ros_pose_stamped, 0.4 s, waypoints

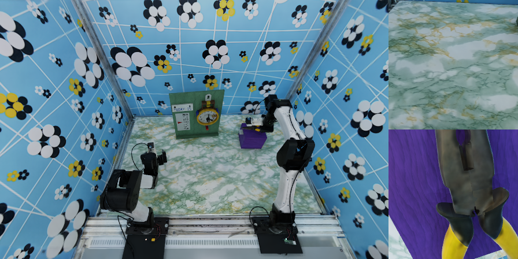R 467 -332 159, 18 -5 -98, 95 -25 19, 11. L 372 317 75, 91 16 -39, 16 -99 -2, 93. Camera -129 66 893, 64 1 -77, 0 -100 -2
right_pose: {position: {x: 0.4670, y: -0.3317, z: 0.1586}, orientation: {x: 0.789, y: 0.606, z: 0.057, w: 0.078}}
right_gripper: {position: 0.0114}
left_pose: {position: {x: 0.3721, y: 0.3169, z: 0.0753}, orientation: {x: -0.832, y: -0.061, z: -0.549, w: 0.055}}
left_gripper: {position: 0.0934}

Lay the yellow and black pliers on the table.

right_pose: {position: {x: 0.3557, y: -0.3659, z: 0.1560}, orientation: {x: 0.909, y: 0.404, z: 0.042, w: 0.095}}
right_gripper: {position: 0.0000}
left_pose: {position: {x: 0.3721, y: 0.3169, z: 0.0754}, orientation: {x: -0.832, y: -0.061, z: -0.549, w: 0.055}}
